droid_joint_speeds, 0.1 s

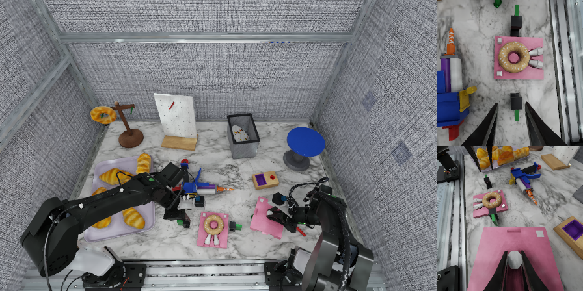R joints -25 66 31 -61 -54 -97, 177 -237 101, 29 75 -59, 93 -36 -1, 20. L joints -39 85 52 -42 23 52, 186 65 88, -6 -46 -89, -100 8 2, 40. Camera -128 -44 878, 63 -1 -78, -1 -100 0

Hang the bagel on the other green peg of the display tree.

[-0.03, 0.04, -0.02, 0.01, -0.02, 0.00, 1.00, -0.46, 0.75, 0.92, -0.55, -0.48, -0.26, 0.57]
